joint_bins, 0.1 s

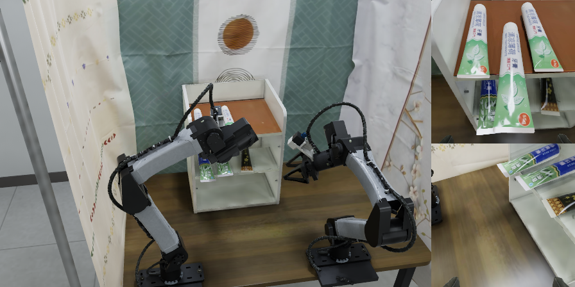R joints 4 41 52 -63 -53 -43, 149 -127 261, 32 82 -48, 92 -39 -4, 70. L joints -80 69 89 -84 -61 -62, 180 97 370, 90 -6 -43, -5 -100 4, 73. Camera -862 248 1061, 83 -12 -55, -15 -99 -1

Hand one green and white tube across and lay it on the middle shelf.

129 126 126 128 127 127 190 125 129 126 128 126 124 197
